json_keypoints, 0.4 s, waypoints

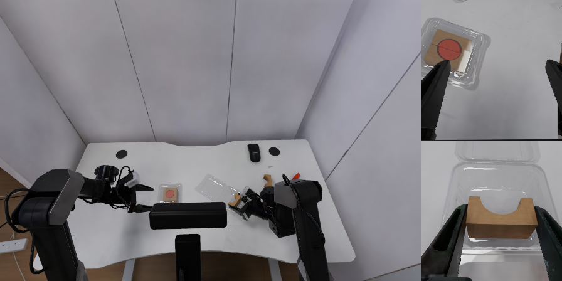R 355 -142 42, 54 69 -49, 80 -60 2, 60. L 324 190 133, 16 -85 -50, -92 -31 23, 88. Camera -46 -36 891, 66 0 -75, 0 -100 0
{"right": {"points": [290.5, -224.9, 100.4, 322.9, -118.2, 40.5, 386.6, -166.5, 42.5]}, "left": {"points": [304.9, 292.1, 193.5, 273.8, 173.6, 145.6, 373.3, 206.8, 120.4]}}

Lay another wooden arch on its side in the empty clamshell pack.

{"right": {"points": [287.8, -229.1, 93.0, 322.1, -124.2, 33.3, 380.9, -168.0, 35.2]}, "left": {"points": [304.4, 292.5, 192.3, 273.4, 173.6, 145.0, 373.4, 206.8, 120.0]}}
